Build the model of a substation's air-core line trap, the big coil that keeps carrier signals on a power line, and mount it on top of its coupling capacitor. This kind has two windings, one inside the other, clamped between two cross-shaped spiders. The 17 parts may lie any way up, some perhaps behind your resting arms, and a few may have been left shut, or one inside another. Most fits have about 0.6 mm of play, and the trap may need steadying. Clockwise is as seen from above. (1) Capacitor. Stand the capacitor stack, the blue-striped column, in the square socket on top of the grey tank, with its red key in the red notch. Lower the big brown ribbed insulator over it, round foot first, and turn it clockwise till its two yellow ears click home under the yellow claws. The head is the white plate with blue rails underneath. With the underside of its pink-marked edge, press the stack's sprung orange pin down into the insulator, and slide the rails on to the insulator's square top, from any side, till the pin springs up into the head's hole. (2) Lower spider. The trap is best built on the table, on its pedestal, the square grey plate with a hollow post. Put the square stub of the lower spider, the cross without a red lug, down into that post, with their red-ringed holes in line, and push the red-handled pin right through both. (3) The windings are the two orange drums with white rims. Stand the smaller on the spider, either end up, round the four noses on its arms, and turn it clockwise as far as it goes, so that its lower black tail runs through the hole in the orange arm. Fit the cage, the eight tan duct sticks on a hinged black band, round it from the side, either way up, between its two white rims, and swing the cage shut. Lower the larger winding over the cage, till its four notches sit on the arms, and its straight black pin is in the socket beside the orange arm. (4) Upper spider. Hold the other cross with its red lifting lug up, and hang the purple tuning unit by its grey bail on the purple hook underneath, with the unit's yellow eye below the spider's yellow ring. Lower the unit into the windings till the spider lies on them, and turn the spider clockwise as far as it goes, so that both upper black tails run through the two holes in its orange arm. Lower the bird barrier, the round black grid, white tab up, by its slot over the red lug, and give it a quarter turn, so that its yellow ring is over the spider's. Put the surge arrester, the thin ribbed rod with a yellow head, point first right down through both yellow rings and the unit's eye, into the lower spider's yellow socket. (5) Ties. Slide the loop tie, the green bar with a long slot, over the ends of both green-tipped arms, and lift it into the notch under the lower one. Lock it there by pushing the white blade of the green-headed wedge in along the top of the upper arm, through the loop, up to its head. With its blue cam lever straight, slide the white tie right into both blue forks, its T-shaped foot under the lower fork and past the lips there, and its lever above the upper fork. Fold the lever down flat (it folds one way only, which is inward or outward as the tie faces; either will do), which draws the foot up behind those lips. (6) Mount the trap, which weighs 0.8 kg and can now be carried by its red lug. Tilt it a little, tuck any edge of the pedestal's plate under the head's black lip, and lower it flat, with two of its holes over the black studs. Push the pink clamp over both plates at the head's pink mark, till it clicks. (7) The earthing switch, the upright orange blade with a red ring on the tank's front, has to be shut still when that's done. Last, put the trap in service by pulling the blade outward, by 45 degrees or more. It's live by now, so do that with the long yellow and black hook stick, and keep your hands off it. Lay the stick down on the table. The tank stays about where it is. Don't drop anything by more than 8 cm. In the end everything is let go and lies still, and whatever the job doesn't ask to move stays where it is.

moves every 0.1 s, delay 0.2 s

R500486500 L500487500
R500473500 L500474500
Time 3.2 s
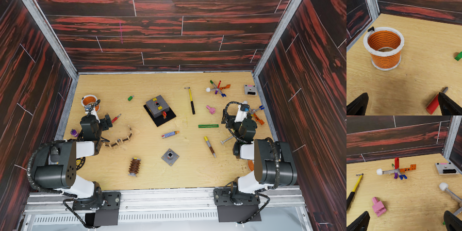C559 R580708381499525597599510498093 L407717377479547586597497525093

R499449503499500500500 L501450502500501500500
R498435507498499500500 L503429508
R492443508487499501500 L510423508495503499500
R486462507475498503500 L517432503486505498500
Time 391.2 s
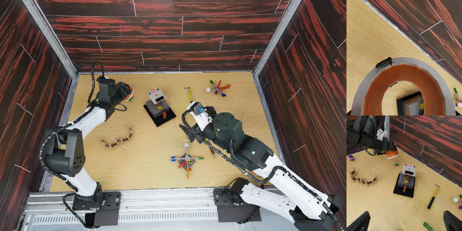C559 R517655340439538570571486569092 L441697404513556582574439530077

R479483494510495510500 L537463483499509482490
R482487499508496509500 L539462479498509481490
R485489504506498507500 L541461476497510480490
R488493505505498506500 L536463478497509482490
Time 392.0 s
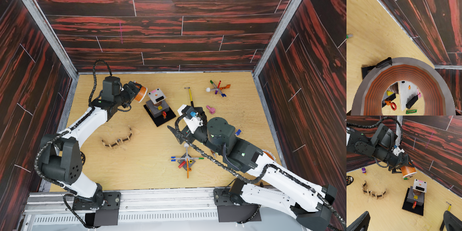C559 R506651339430525567566487574092 L460688395542554572557422526077

R498496499503499503500 L535460467493511482490
R498496499503499503500 L531462469494510483490
R498496499503499503500 L532460466493511483490
R498496499503499502500 L532460463492512483490
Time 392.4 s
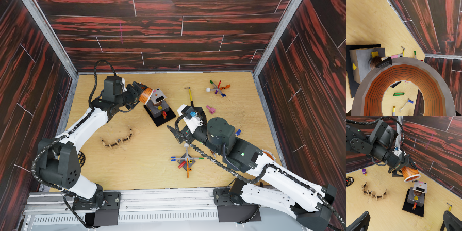C559 R506651339430524567566487574092 L469683389556552564547416527077

R498496499503499502500 L529463466492511484490
R499496498502499502500 L529461462491511484490
R499497499 L528460458490512484490
R499497499 L525463461491511485490
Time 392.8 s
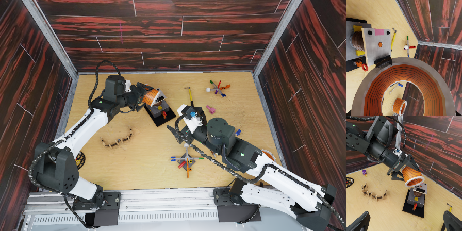C559 R506651339430523567566487574092 L478677382568549555538413530077

R499497499 L524461458490512485490
R499497499 L524460456488513485490
R499497499 L521463459489512487490
R499497499 L520462456489513487490
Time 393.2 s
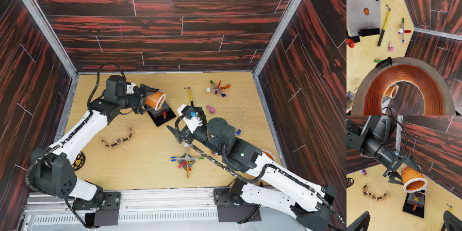C559 R506651339430523567566487574092 L484672373577545544531412536077

R499498498 L517464456489512488490
R500498498 L516465457489512488490
R500498498 L512469466492509491490
R501497499 L509471469492508492490
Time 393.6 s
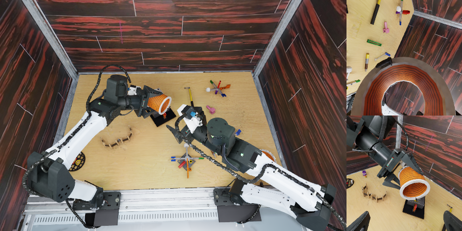C559 R506651339429522567566487574092 L490666365585541532526413543077

R500498499 L507473471493508493490
R500498499 L507474471494508493490
R500498499 L506474472495508493490
R500498499 L506475474496507494490
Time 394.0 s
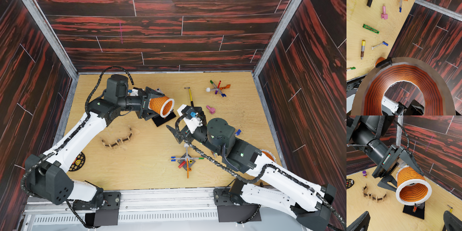C559 R505650339429522567566487574092 L492663360589539525524415548077

R500499499 L505475475496506494490
L504475476496506495490
L504474476496506495490
L503475477497506495490
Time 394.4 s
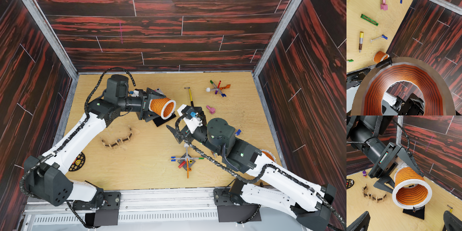C559 R505650339429522567566487574092 L494661357591537521523417550077

L503478479498505495490
L502481481498505496490
L502483483499504497490
L502483483499504497490
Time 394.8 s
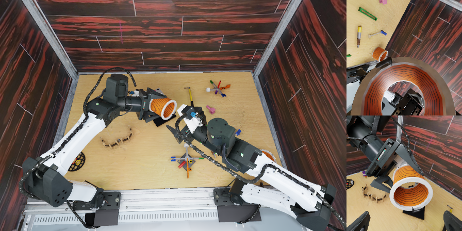C559 R505650339429522567566487574092 L494658355592536518522417552077

L501483484499504497490
L501483484500504497490
L501482485500504497490
L501483485500504496490
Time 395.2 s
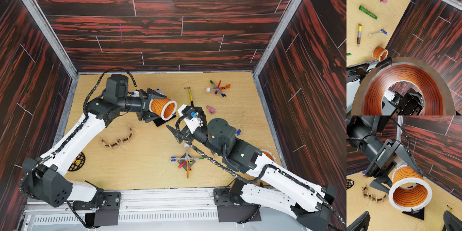C559 R506650339429521567566487574092 L494658355592536518522418552077

L501482485500504496490
L501483485500504496490
L501483485500503497490
L501483486500503497490
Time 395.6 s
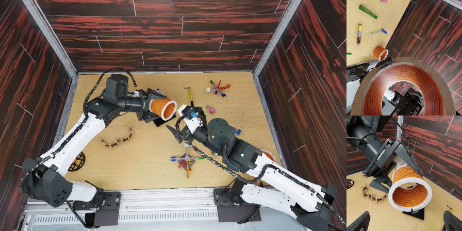C559 R506650339429521567566487574092 L494658354592536517522418552077

L501483486500503497490
L501483486500503497490
L501483486500503497490
L501483486500503497490
L501484487500503497490
L501489490500503498490
L501496495
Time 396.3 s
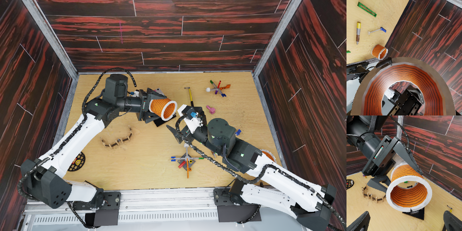C559 R506650339429521567566487574092 L494656353592535517522417552077

L500502498
L501503499
L501503499
L501502500
